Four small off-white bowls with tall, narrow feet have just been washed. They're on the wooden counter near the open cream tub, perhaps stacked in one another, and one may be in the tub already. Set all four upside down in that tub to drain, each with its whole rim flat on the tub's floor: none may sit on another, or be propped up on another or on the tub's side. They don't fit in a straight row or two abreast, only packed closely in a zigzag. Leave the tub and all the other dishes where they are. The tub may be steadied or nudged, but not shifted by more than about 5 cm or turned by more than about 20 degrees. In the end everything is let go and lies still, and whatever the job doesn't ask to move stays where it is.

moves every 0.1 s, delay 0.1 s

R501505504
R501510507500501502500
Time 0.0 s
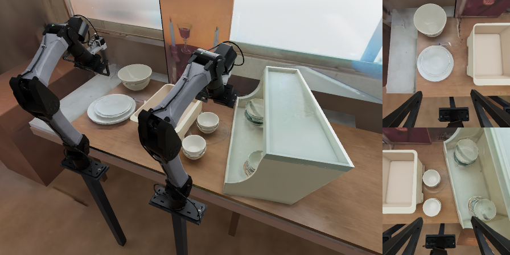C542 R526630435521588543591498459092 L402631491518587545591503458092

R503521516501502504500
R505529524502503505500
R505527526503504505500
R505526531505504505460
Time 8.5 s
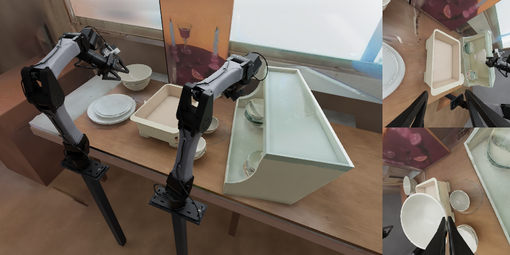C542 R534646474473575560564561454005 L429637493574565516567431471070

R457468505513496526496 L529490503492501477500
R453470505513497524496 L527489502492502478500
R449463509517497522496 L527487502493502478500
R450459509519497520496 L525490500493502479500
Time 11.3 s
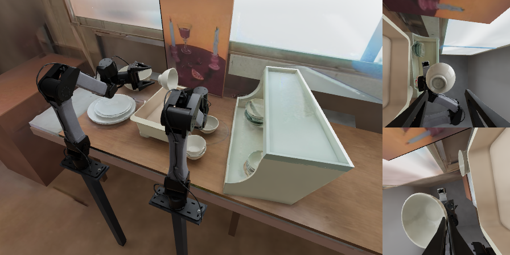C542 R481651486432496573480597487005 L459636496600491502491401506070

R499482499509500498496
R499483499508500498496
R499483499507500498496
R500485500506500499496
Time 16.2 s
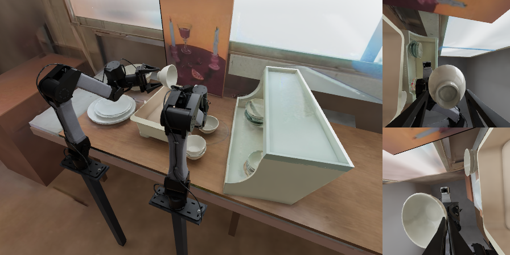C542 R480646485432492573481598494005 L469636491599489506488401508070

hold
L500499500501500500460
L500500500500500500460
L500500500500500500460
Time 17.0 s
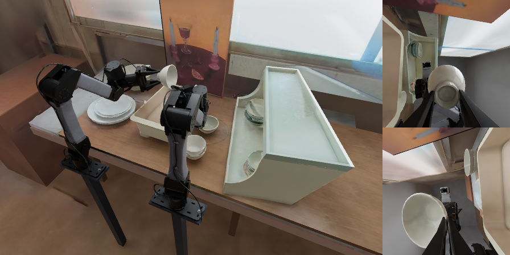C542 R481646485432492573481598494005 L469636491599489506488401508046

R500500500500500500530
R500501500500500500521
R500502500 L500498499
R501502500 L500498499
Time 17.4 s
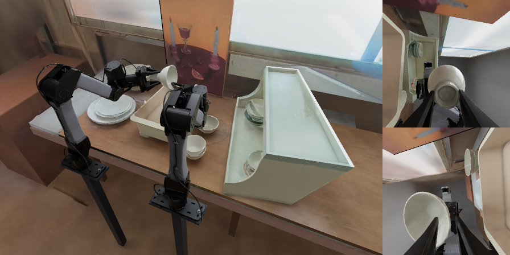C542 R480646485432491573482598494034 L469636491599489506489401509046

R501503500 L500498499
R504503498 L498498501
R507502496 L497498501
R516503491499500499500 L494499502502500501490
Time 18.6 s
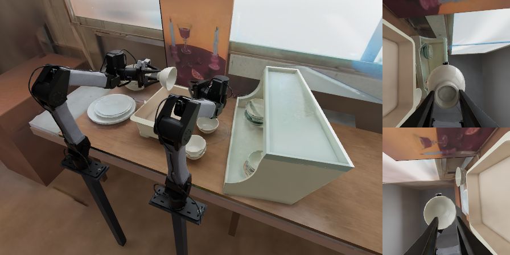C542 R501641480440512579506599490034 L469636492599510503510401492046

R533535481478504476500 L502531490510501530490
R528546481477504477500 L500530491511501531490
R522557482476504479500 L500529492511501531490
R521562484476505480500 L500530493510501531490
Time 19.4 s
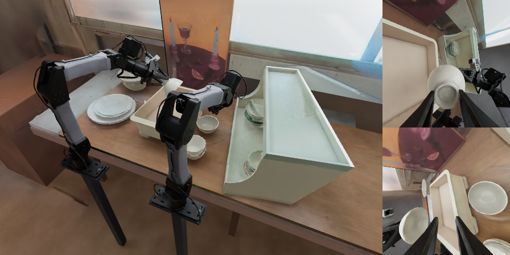C542 R519656475470558576547578459034 L474642488582556510556424467046

R522556489480506478500 L496531496510501531490
R521558488480505478500 L495530497510500531490
R523556490481505477500 L495528498510500532490
R524551491483505478500 L494528498511500532490
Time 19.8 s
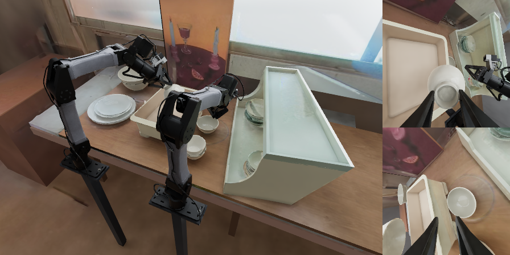C542 R525668472491574566560557444034 L477647486566573516572445457046

R524546493485505479500 L494528499511500532490
R519538494488504483500 L491531496511500532490
R516531495490503487500 L490533495510499531490
R510523496493501492500 L487538489509499528490
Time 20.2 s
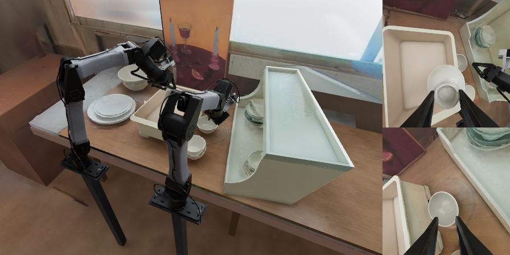C542 R530678471509581558566538435034 L479651484547585525581470450046

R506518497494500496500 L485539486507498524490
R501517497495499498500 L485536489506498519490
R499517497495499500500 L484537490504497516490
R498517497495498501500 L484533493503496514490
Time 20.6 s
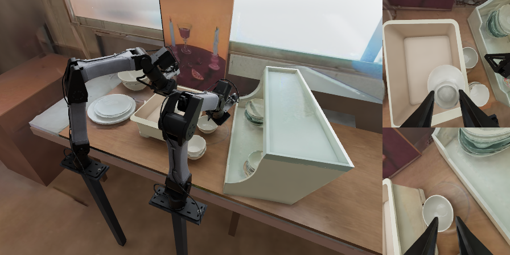C542 R532678470516581556567533433034 L480658479534589530583487446046

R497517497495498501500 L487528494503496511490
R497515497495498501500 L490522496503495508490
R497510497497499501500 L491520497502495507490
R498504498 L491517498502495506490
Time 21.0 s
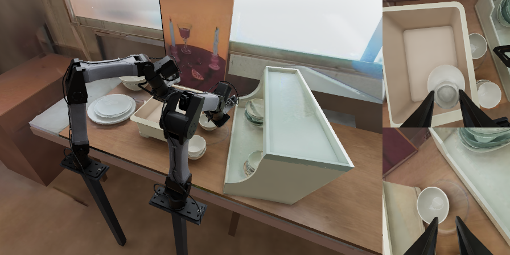C542 R532682470515583554568531433034 L478664476527591531583494445046

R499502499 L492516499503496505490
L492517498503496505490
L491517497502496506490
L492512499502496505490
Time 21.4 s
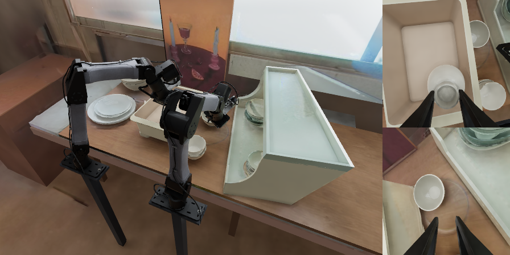C542 R532683470514584553568531433034 L478667474525591532584497445046

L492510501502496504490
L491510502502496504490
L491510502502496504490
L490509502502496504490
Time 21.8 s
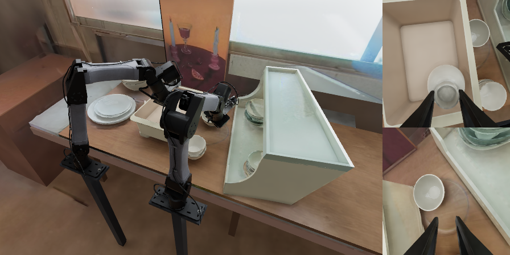C542 R532683470514584553568531433034 L478667473525591532584497445046

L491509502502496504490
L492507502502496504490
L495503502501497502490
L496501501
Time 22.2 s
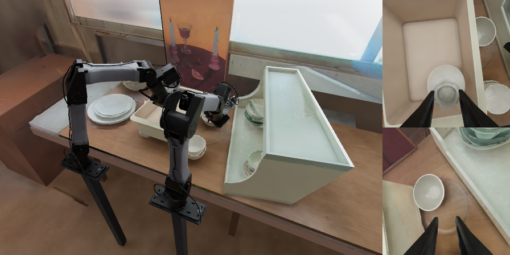C542 R532683470514584553568531433034 L476669474521591534585500448046

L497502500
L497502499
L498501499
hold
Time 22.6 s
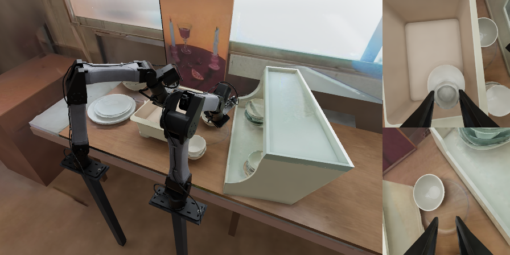C542 R532683470514584553568531433034 L476670474521591535586500449046

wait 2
R501500503500502500500 L499502499
R502501507500504500500 L499504498
R506503518501510500500 L501510495
R512502528502516500500 L502515493
R516502534504519499500 L506518492501500499490
R518501533505520498500 L509517493502500497490
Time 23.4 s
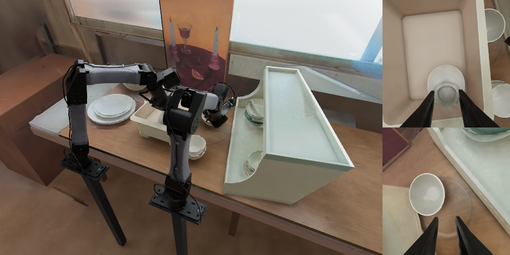C542 R531687474516586548563529428034 L474674472518593534586503448046

R517498524506516498500 L510511497503500496490
R515498518506513497500 L511508499503499495490
R513499515506509497500 L509507498502499496490
R511501514506507497500 L509506498502500496490
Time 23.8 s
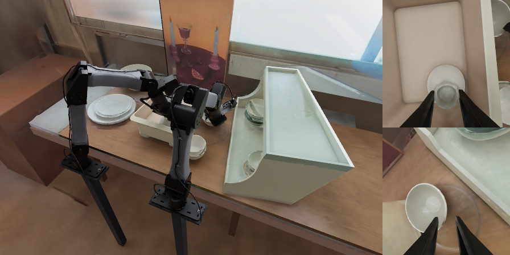C542 R533691479521586546554529421034 L475679470518592535586503449046

R509502513506505497500 L507505498501500497490
R509501511505504497500 L506504498
R507502508505503498500 L506503498
R506504506504503498500 L505503498
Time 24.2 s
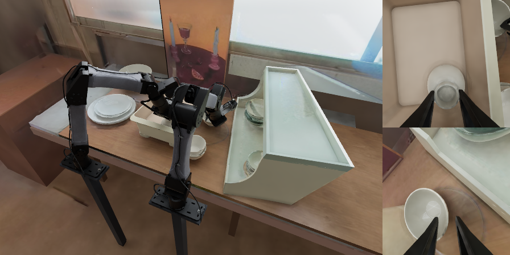C542 R534693481523585547552530420034 L476680470519591536586502449046

R505506505503503498500 L505503498
R504508503502503499500 L504504498
R503507502502503499500 L504504498
R503504501502503499500 L504504498
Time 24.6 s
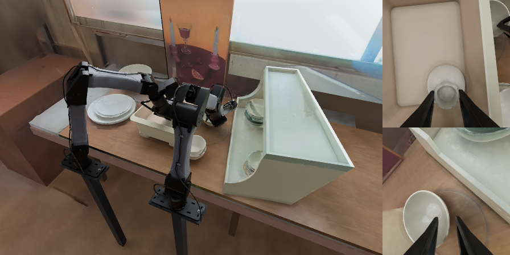C542 R534695482524584548552531420034 L477681470520591536586502449046

R503502501502502499500 L503503498
R504501501502502498500 L503503498
R504501501501502498500 L503503499
R504501501501502499500 L502503499
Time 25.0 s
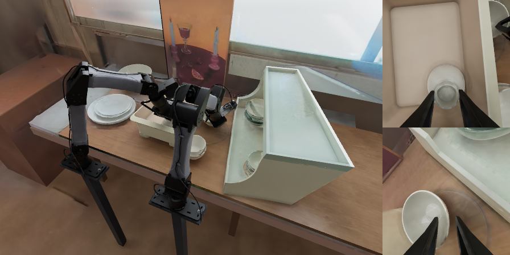C542 R534695482524584549551531420034 L477681470520591537586502449046

R503501501 L502503499
R502501500 L501503499
L501503499
L500503499
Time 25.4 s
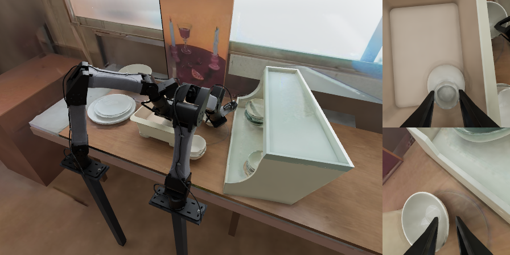C542 R535695483525583549551532420034 L477681469521591537586501449046

L500503499
L500503499
L500503499
L500503499
L500503499
L500503499
R500500500500500500466 L500502499499500500525
R500500500500500500466 L500502499499500500525
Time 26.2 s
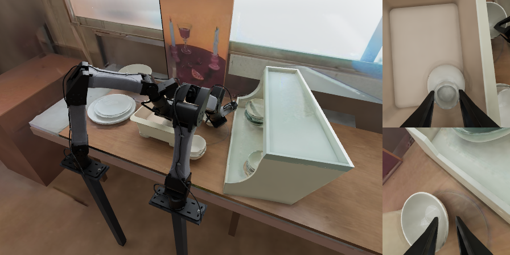C542 R535695482526583549550532420024 L478681470521591537586501449047

R500500500500500500487 L500502499499500501522
hold
R500500499
L500498500
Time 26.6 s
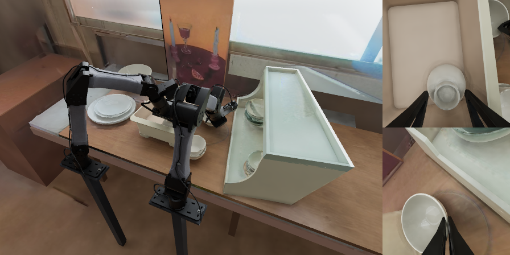C542 R535695483526583549550532420006 L477682469521591537586501449069

R501496499 L500494500
R502492498 L500490500
R503479498 L499480500500500500500
R504466497501500501496 L497473500
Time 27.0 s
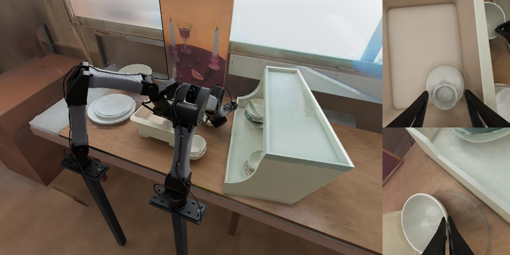C542 R535695483525583549550532420006 L479680469522590537586500449069

R503445498504498504496 L493468502497500497500
R504425500508496507496 L490465504495500494500
R504428504511496506496 L488475501495500496500
R502423509515494507496 L487471505495499492500
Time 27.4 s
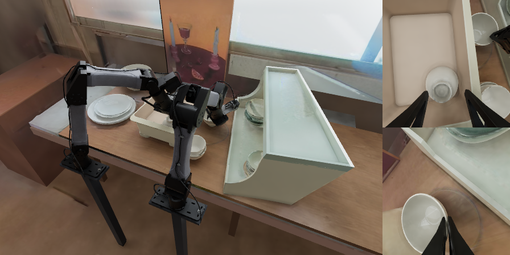C542 R536690480522586545548531418006 L480675470525591534586496449069

R496428508516492509496 L489469505495500488500
R493427507516491512496 L488468507494500485500
R494433506515492510496 L489474506496501487500
R493427507517492510496 L492479505496502486500
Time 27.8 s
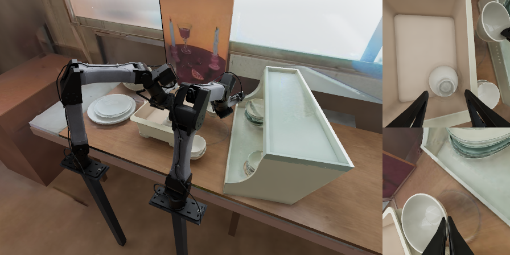C542 R538678481513585552546541421006 L477669472531590529587485452069

R491423507518491511496 L495481504495502485500
R490417506519490512496 L495478507494502482500
R491428505517492509496 L498477506497502485500
R489442503515493506496 L500478503499503487500
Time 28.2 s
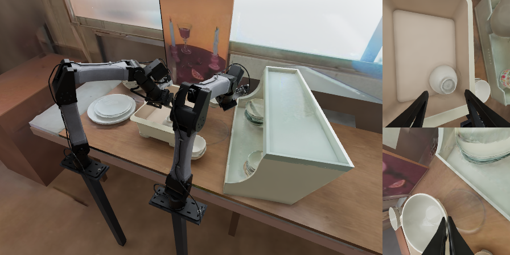C542 R539665482503581559543552427006 L474667474540589523585473456069

R486442501514492508496 L501479502499503486500
R487430501516491510496 L497478505497502484500
R491416503520491512496 L494474509496501481500
R492426504519492510496 L497474508498501483500
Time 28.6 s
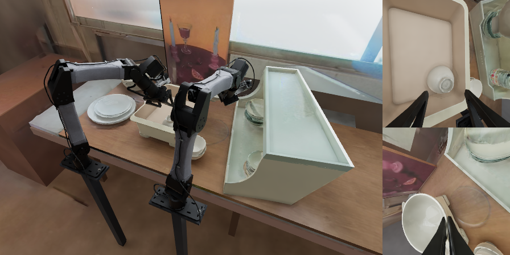C542 R539656482495577564541560431006 L473665475548586518583463458069

R483435502517490513496 L498472506497502481500
R476441501516489516496 L498472505496502479500
R475441502516489517496 L496472507495502479500
R466446502518489518496 L496469508495501477500
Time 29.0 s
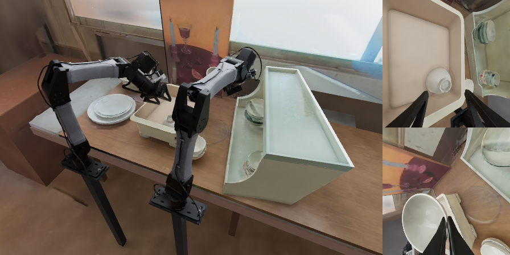C542 R538641483486568572538571441006 L471662478559580514578449463069

R456453502519489520496 L498466507494501475500
R454459501518490519496 L498468504495501477500
R449457500520490517496 L499467504495502477500
R443450503524490514496 L499467504496502477500
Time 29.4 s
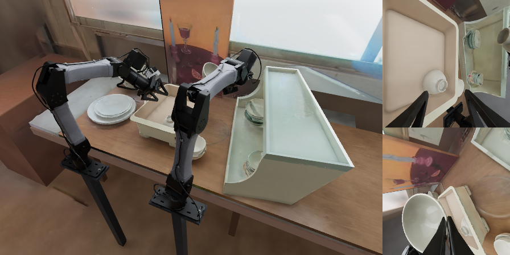C542 R531641483472560575526580446006 L469658482571570509569434469069

R437448503526489513496 L498467505496502477500
R449448503524490509496 L498470502498501481500
R453448504524490509496 L498468502498502481500
R453450504524491510496 L497467502498502480500
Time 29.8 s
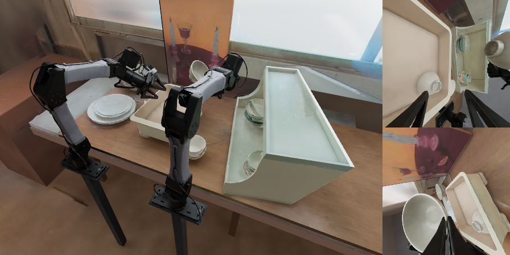C542 R517640484462548579517587455006 L468655484580559505559423476069

R446454501524490512496 L494466505497501478500
R453452500523490510496 L495470502498501482500
R454448500525490509496 L496468501498502481500
R454447499526491509496 L496466502498502480500
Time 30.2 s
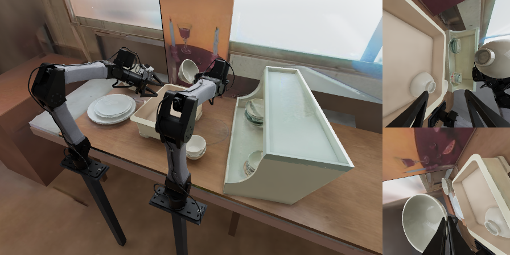C542 R504641486455537581507592462006 L467652487587549503548414483069

R446450497526490511496 L493465504497501478500
R456449496524491508496 L494468502499501482500
R460452496526491509496 L493464502499501479500
R462455496527492511496 L492461503498501477500
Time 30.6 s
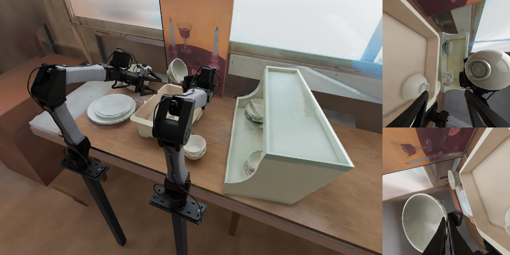C542 R491641487447524582497595470006 L466648489593536502536407491069

R466459494526493509496 L491463503499501479500
R471464494525492509496 L491462504499501479500
R484468496525494507496 L492461503500502479500
R491478497523495507496 L491466502500502480500
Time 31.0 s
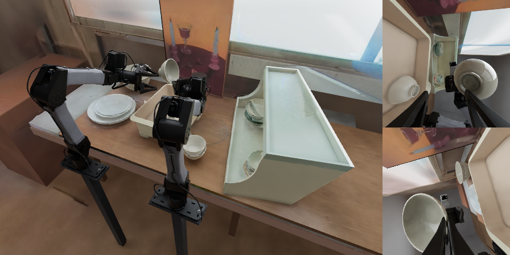C542 R482642487442508581487597481006 L464643492598520502520402499069

R491481495520495505496 L492470502500502483500
R491477493519494504496 L493475501501502485500
R491472492519494502496 L494480502500501488500
R491473492518494501496 L493484502500501489500
